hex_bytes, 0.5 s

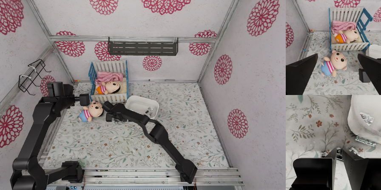R -153 851 477, 0 93 38, 100 0 1, 8. L -372 594 471, 1 63 77, 100 -1 0, 86. Camera 881, 0 77 63, 100 0 0

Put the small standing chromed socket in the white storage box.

7F28026B7800800800FFF800800800800800800000
